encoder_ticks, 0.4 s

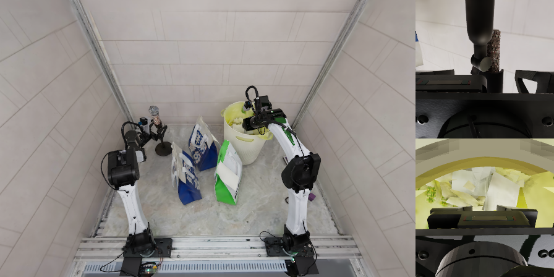R joints 12 122 126 -55 -6 -5, 540 -169 237, 57 23 -79, -35 94 2, 36. L joints 15 130 77 65 50 -9, 579 321 208, 80 -59 12, 60 80 -2, 89. Camera -131 56 899, 65 -1 -76, -1 -100 1
2182,3442,3477,1424,1982,1991,36,2220,3530,2919,2785,2619,1947,89

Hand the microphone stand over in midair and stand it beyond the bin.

2190,3442,3465,1444,2006,2004,36,2221,3544,2930,2784,2605,1948,89
